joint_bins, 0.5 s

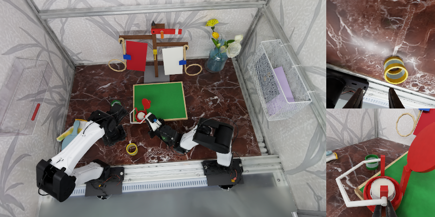R joints 65 109 33 65 23 3, 252 75 111, 74 66 -16, 67 -74 1, 8. L joints -31 68 54 -78 1 -53, 142 216 126, -3 0 -100, 37 -93 -1, 35. Camera -135 4 987, 45 -2 -89, -7 -100 -1

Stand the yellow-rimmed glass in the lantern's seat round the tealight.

128 128 128 128 128 128 0 103 126 104 145 125 116 92
